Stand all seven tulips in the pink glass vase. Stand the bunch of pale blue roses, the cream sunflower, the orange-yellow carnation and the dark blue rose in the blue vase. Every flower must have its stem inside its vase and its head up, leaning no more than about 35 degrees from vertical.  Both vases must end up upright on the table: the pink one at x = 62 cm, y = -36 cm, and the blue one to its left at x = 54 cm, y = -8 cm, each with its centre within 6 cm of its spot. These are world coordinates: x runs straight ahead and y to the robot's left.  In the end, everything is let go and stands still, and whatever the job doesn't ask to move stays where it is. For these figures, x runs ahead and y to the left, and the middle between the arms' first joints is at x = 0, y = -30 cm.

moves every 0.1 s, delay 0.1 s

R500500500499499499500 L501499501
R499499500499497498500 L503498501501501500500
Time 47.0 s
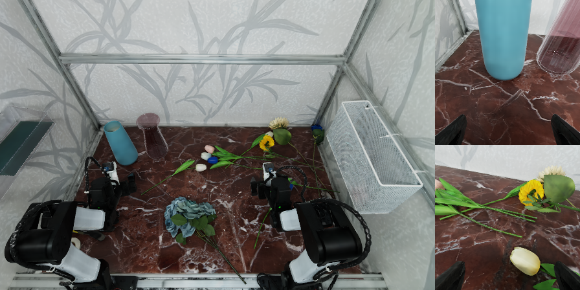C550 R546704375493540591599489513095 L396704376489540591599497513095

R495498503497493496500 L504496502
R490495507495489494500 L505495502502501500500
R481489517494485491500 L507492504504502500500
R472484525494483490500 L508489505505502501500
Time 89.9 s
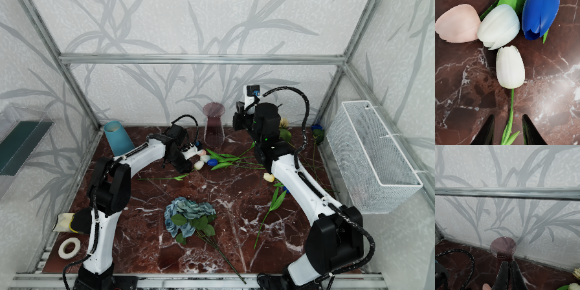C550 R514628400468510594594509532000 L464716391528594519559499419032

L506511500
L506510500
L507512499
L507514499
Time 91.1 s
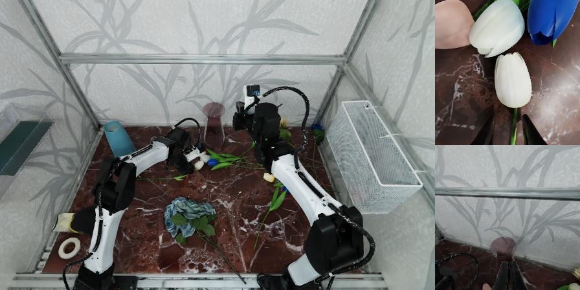C550 R514628400468510594594509532000 L466720393529594520558500418032

L501504497
L499502499
hold
hold
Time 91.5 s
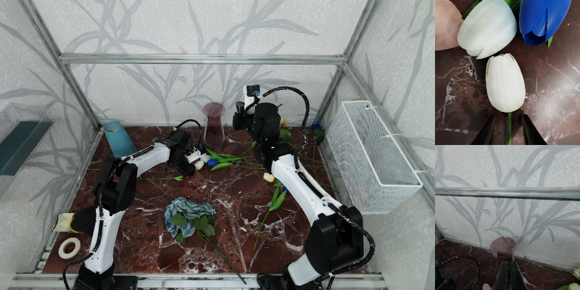C550 R514628400468510594594509532000 L467721392529594519557499418032

hold
hold
L499500500500500500468
L499500500500500500468
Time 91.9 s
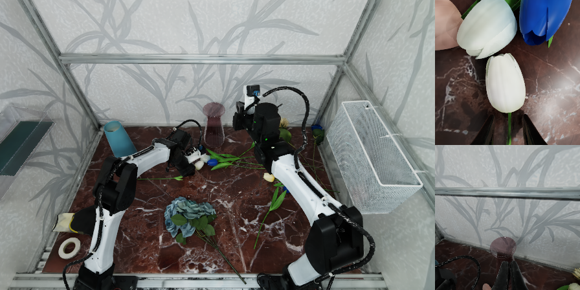C550 R514628400468510594594509532000 L467721392529594520557500418014

L499500499499500500487
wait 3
L500498499
L500496499
L500490499
L500484498
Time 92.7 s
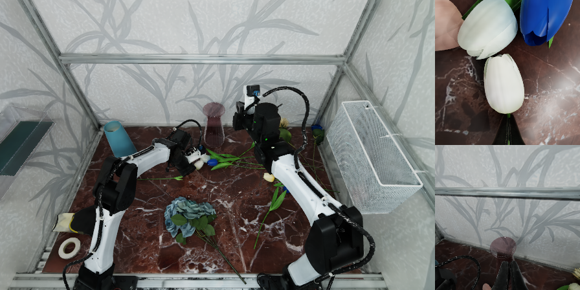C550 R514628400468510594594509532000 L467721392529594519557499418002

L501469497
L502454497
L502439498503500498499
L502429497504500498499
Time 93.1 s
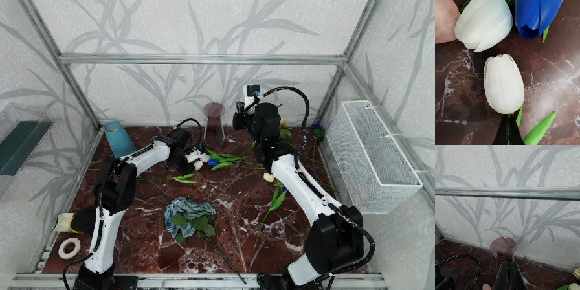C550 R514628400468510594594509532000 L466717390527595515557497418002

L502437497505499498499
L503452498505500498499
L502470497503499498499
L501479499
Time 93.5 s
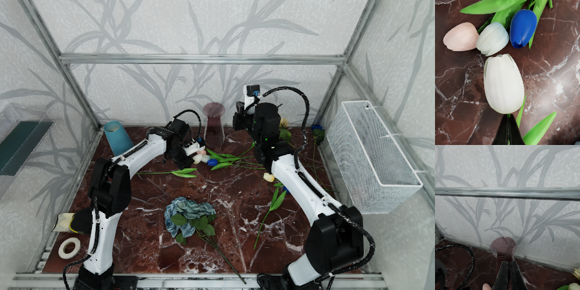C550 R514628400468510594594509532000 L466707389528595517557498418002

L502480502503499498499
L502479503504499498499
L503479504504499498499
L503482504504500498499
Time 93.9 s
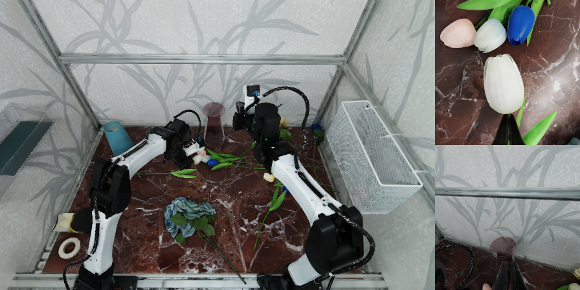C550 R514628400468510594594509532000 L466705389528595517557498418002

L502487503503500498499
L501495501
hold
L500504500
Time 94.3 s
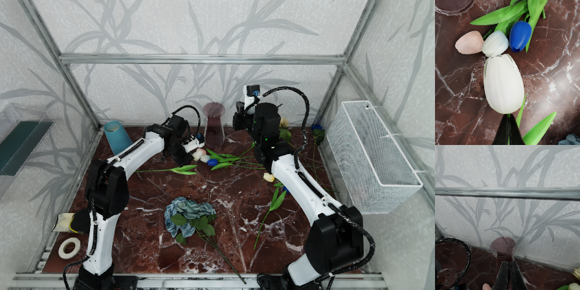C550 R514628400468510594594509532000 L467701390529594520557499418002

L500504500
L500504500
L500504500
L500504500
L500504500
L500503500
L500503500
L500503500
L501499501501499499499
L501495502502499498499
L503483505504497493499
L504470507507495489499
L507452510511492484499
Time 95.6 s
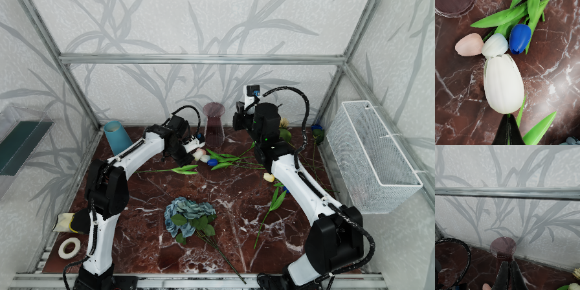C550 R514628400468510594594509532000 L468700390532592521558498419002

L507438515515490480499
L507430519517489478499
L506431521517488477499
L507434522516488477499
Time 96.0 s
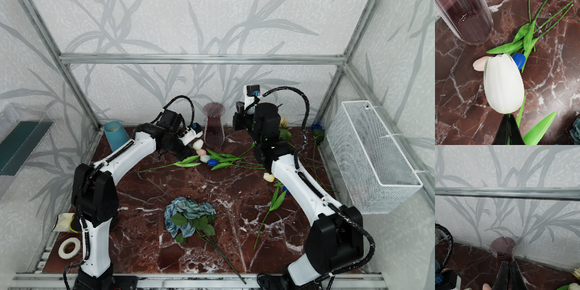C550 R514628400468510594594509532000 L471683393546581536565497424002

L507437521515488477499
L507436521515488476499
L506433521516488476499
L505429521517488476499
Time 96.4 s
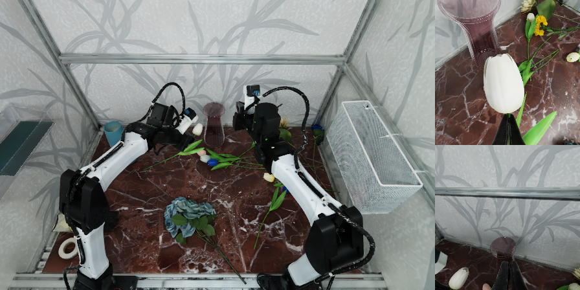C550 R514628400468510594594509532000 L474668398556565550572491431002

L505426521518488475499
L504426520518488475499
L504426520518487475499
L503425519518487476499
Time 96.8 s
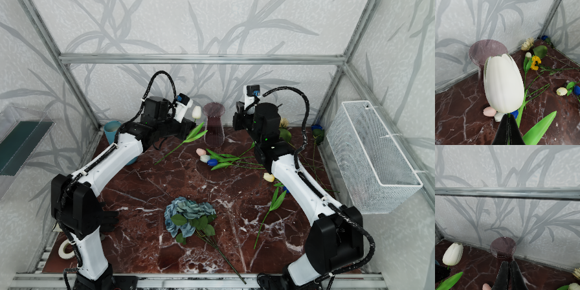C550 R514628400468510594594509532000 L476651403563545564576483437002

L503424519519486476499
L502421518520486476499
L503416517521486475499
L502411516522486474499
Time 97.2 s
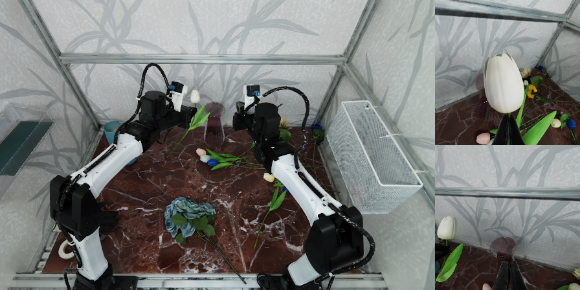C550 R514628400468510594594509532000 L478637408562524575578475443002

L499429513518488480499
L499436515516488480499
L500443517514488480499
L501439520515486478499
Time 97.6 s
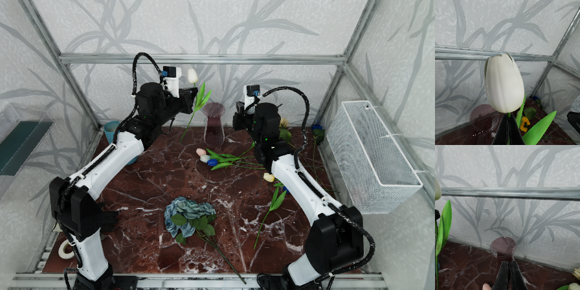C550 R514628400468510594594509532000 L480617411557501582578468446002

L502440522516486477499
L502443522517486477499
L504463527517489480499
L504482528516492483499
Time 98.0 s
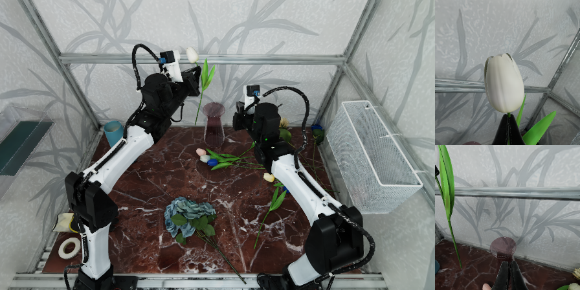C550 R514628400468510594594509532000 L483600417547477585575461447002

L505497528514494487499
L502500520510495491499
L500496514510496492499
L498489508510497492499
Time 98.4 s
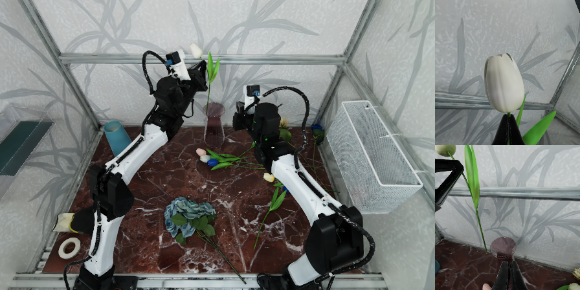C550 R514628400468510594594509532000 L486604425543468584574460446002

L498486507511497492499
L499493509509497493499
L500500510507497495499
L501504511505497496499
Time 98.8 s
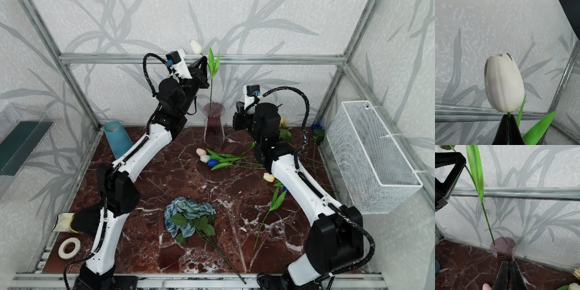C550 R514628400468510594594509532000 L487601427541458581572461443002

L501504511505497496499
L500503510505497496499
L499502507504497496499
L498502505502497497499
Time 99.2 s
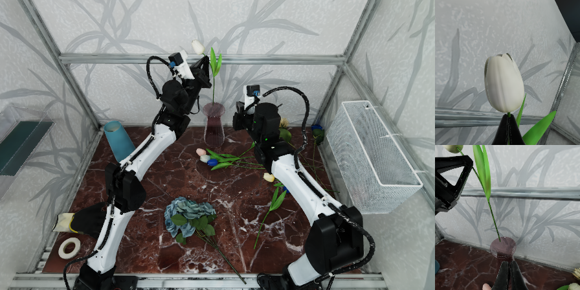C550 R514628400468510594594509532000 L488602429540454579571461441002

L497501504502497497499
L497500503502497497499
L497501503501498498499
L498504504
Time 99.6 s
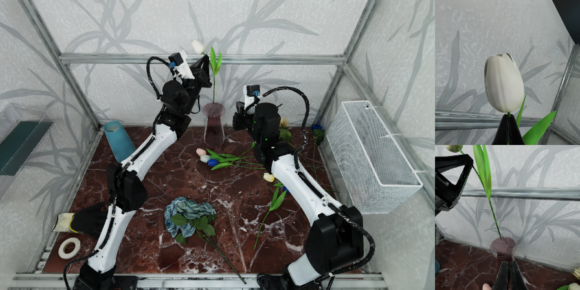C550 R514628400468510594594509532000 L488601429539452579571461441002

L498505504
L499504503
L499501501
L499498500
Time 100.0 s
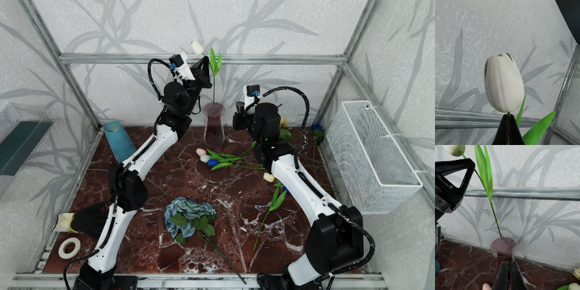C550 R514628400468510594594509532000 L488603430538453580572460443002

L499497499
L500498499
hold
hold
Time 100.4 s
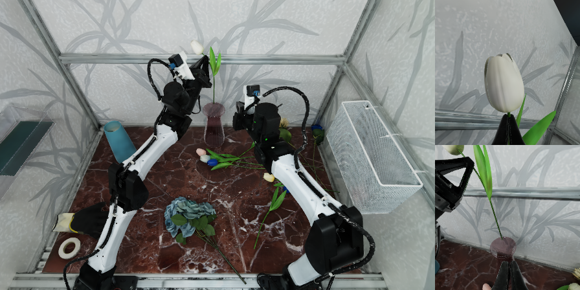C550 R514628400468510594594509532000 L488602430537452579571460442002

hold
L501505502499500501509
L502508503498499501500
L504519508495498502500
L507530513493498504500
L511544518490497505500
L514556522487497507500
L513552520487497507500
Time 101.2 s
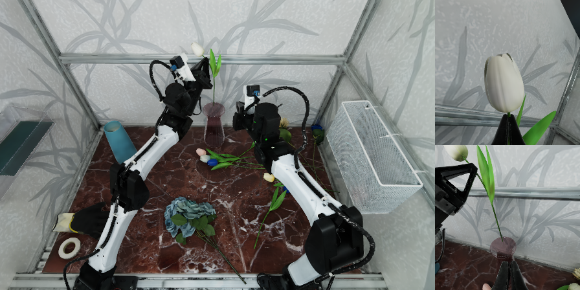C550 R514628400468510594594509532000 L489608433536456582573459446002

L512552519487498508500
L511551517487498508500
L509547515488498508500
L509552515486500509500
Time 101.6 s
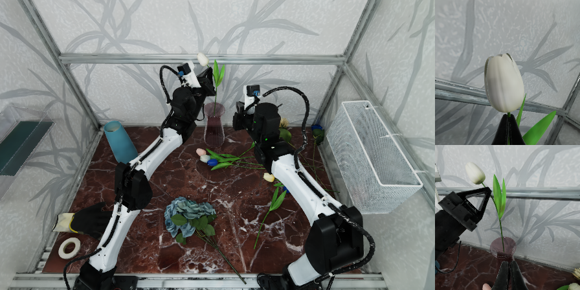C550 R514628400468510594594509532000 L491619437537466587576457451002

L510557514483501510500
L509554512484502510500
L507558511481504511500
L506561509478506512500
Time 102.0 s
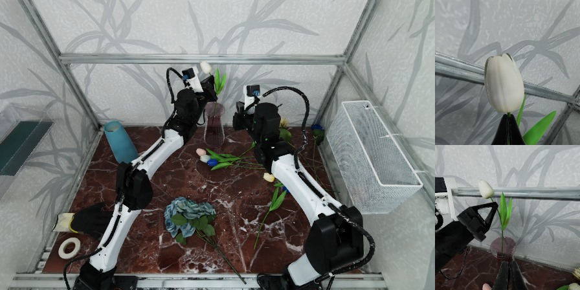C550 R514628400468510594594509532000 L493630440539479590579457456002

L507565506475509513500
L505563505474510513500
L501551504479508511500
L499545503481507509500
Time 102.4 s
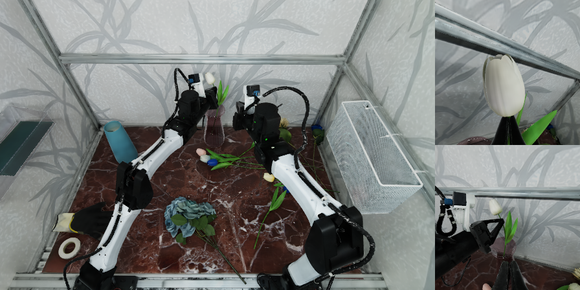C550 R514628400468510594594509532000 L495645441546501589580457459003

L499541502483506508500
L499537501484506507500
L499535501485505507500
L497531500487504506500
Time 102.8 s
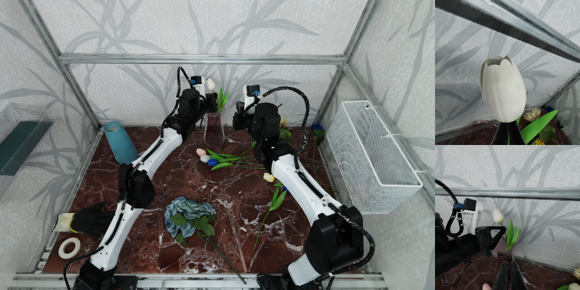C550 R514628400468510594594509532000 L496652441550514585581457460003

L497529500490503505500
L496529499491502504500
L496525500494502503500
L495516499496501502500
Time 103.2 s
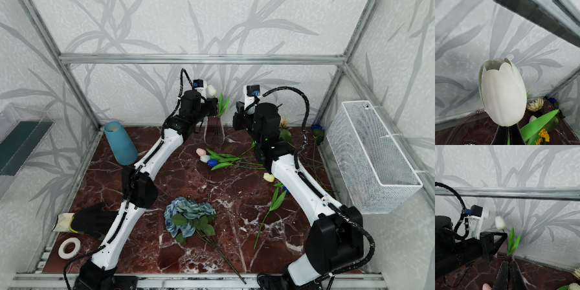C550 R514628400468510594594509532000 L497662442551522583581457461003

L493502497
L493504497497501501500
L493504498497501502500
L493504498496501502500
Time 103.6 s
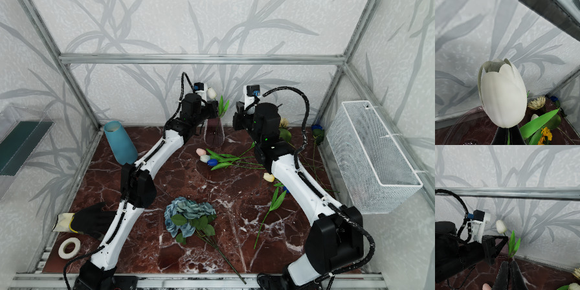C550 R514628400468510594594509532000 L497661442551520583581457461003

L493504498496501502500
L494504498496501502500
L493504498496501502500
L493504498496500502500
L494504498496500502500
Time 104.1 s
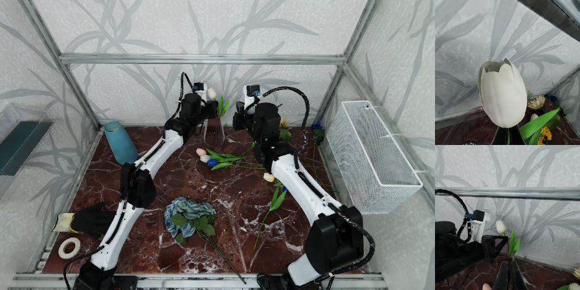C550 R514628400468510594594509532000 L496661442552521583581456460003

L494504498497500502500
L496504498497500502500
L497504499
L499504500
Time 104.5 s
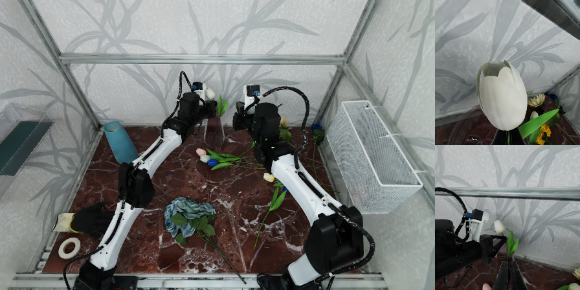C550 R514628400468510594594509532000 L495661441552523582581456461002

L499504500
L499504501
L499504501
L500504500
L500504501
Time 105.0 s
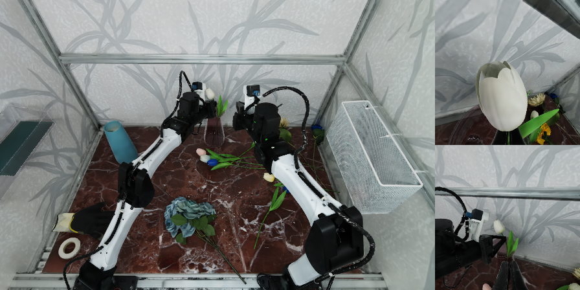C550 R514628400468510594594509532000 L495661441552524582581456461002

L500504501
L501504501
L501504501
L501503501
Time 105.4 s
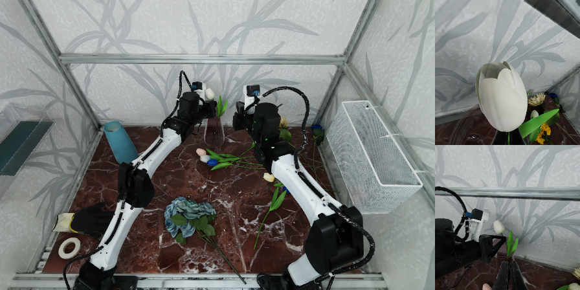C550 R514628400468510594594509532000 L495661441552524582581456461002

L501503501
L501503501
L501503501
L501503501
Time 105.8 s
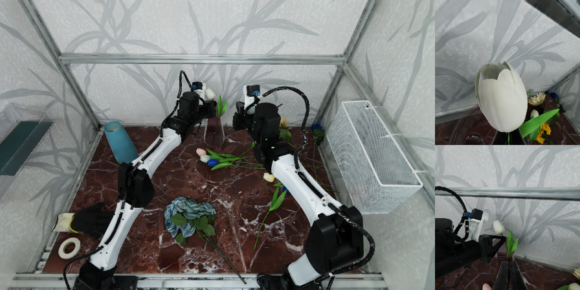C550 R514628400468510594594509532000 L495661441552524582581456461002

R502503500499500499500 L501503501501500500522
R503505500497500498500 L501503501501500500522
R507513501494500494500 L500501499501500499513
R511520501490500490500 L498499497
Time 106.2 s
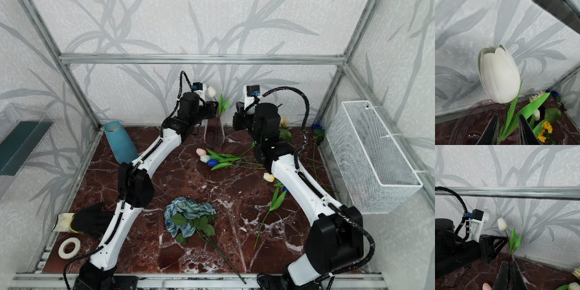C550 R514629400468512594595508531000 L495662441552524582581457460023

R517526502486500485500 L492500487
R519530503484499482500 L487500477
R518535502482498481500 L480500467
R516541501481498481500 L478497464
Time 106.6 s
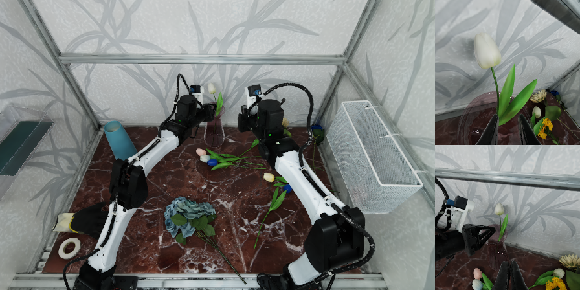C550 R520634401472527592595499530000 L491664435552525582582458461023

R513539500483498484500 L481494468
R512536499484498485514 L476493473502498499508
R513532499485498486506 L470493476504496500507
R514529500486498486500 L464482477508494500500
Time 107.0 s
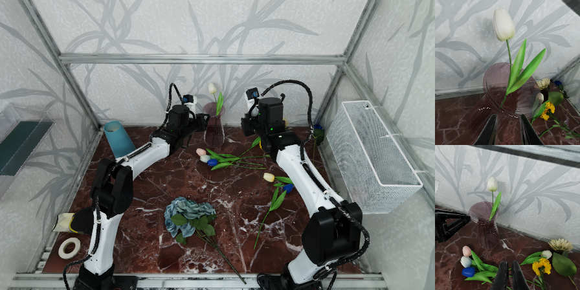C550 R524644401476545586594490532009 L483676425549536580585459466030

R511522499489499489500 L474454486514496497500
R512523499489499489506 L474434490519495496509
R508517499492499492506 L485429496520497494509
R511518500491500491500 L477442490518495496505
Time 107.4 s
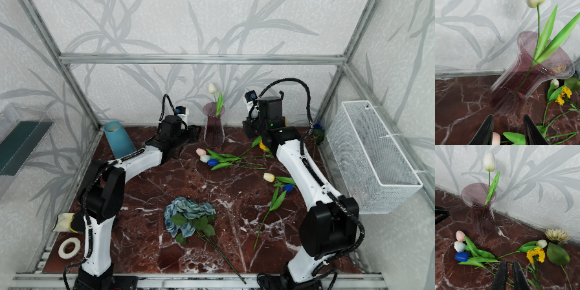C550 R526649401479555581592485535007 L473678420545538581588463469039

R514521500489500489500 L470451488517494498500
R513518501491500490500 L473457489515495498500
R514522500490500489505 L470454490517494498508
R516525499488501488505 L469450490518494498508
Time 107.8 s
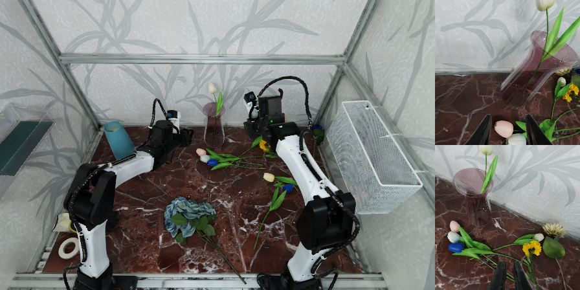C550 R528653401483562576591480537009 L464679416540537584590467472042

R517526500487501487500 L463453484518493499505
R515521500489501489500 L472450490518494498500
R516523498489500488505 L471451490518494498508
R517524497488500488505 L470453489518494499508
